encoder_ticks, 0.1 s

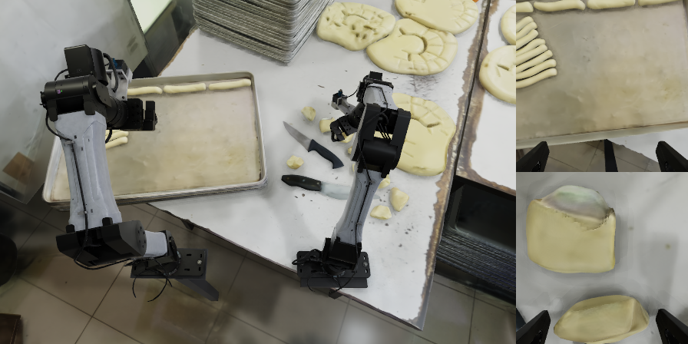R joints -15 129 98 -56 -10 -42, 436 -312 22, 10 15 -98, 47 -88 -9, 93. L joints 13 77 99 -85 6 11, 274 274 316, 47 0 -88, 1 -100 1, 94. Camera -174 -36 925, 46 2 -89, 1 -100 -1
1882,3512,3165,1411,1935,1566,93,2198,2926,3169,1086,2122,2170,94

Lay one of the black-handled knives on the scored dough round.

1880,3509,3160,1412,1932,1562,94,2198,2926,3169,1086,2122,2170,95
